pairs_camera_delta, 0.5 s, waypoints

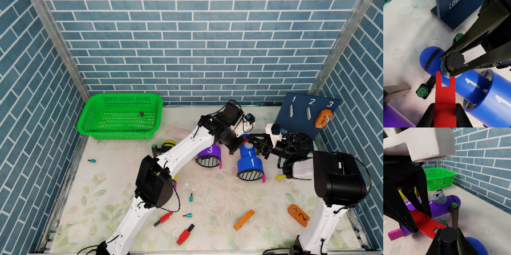R 243 41 912, -87 -37 32, 49 -67 55, 18. L 186 61 901, 53 28 80, 53 63 -56, 24. Camera 886, 0 -63 -78

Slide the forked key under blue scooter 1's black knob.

R: position x=+0 y=-3 z=+3 rotation rx=-0.6 ry=+0.7 rz=+1.4 grip=-18 | L: position x=-1 y=+12 z=+3 rotation rx=+4.2 ry=+0.7 rz=-0.5 grip=-24
